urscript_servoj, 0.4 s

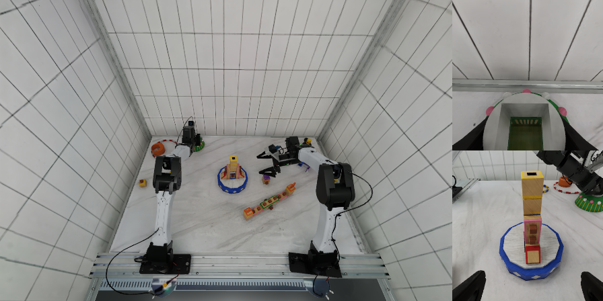R joints 11 120 89 -45 -71 -74, 410 -111 155, 0 95 -32, 100 -1 -1, 91. L joints -4 146 112 3 -4 -2, 683 264 72, 86 1 -50, 1 -100 -1, 52. Camera -129 61 893, 65 0 -76, 0 -100 0
servoj([0.1842, 2.0863, 1.5522, -0.7840, -1.2329, -1.2962]) # right
rq_move(2) # right
servoj([-0.0774, 2.5406, 1.9585, 0.0521, -0.0783, -0.0353]) # left
rq_move(112) # left

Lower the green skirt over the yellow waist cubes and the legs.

rq_move(1) # right
servoj([-0.0838, 2.4966, 2.0137, -0.0508, -0.0838, -0.0386]) # left
rq_move(226) # left
